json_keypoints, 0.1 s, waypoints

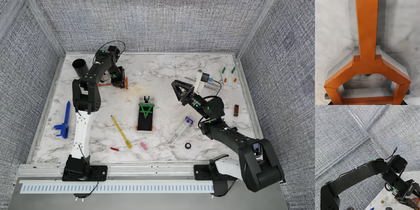R 305 -104 295, 61 75 26, 70 -35 -62, 30. L 510 169 16, 7 -25 -97, 100 8 5, 53. Camera -144 -15 923, 48 -2 -87, -1 -100 2
{"right": {"points": [232.2, -193.4, 263.6, 288.0, -94.7, 310.2, 322.8, -112.4, 279.3]}, "left": {"points": [501.3, 198.9, 132.0, 546.1, 171.8, 17.9, 473.2, 166.0, 14.2]}}

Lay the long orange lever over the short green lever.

{"right": {"points": [232.5, -193.3, 263.6, 287.8, -94.5, 310.4, 322.5, -111.8, 279.6]}, "left": {"points": [501.7, 198.8, 131.9, 532.9, 171.0, 17.0, 486.2, 167.3, 14.8]}}
